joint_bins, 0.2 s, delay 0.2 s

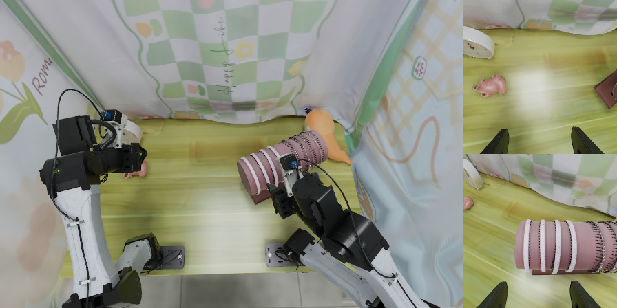R joints 42 30 60 -68 14 11, 144 -154 291, 73 34 -59, 42 -91 0, 59. L joints 14 61 83 -80 20 12, 228 229 311, 57 -20 -80, -12 -98 16, 59. Camera -111 -38 954, 46 1 -89, -2 -100 -2

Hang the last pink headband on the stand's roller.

128 128 128 128 129 128 166 128 128 128 128 128 128 165
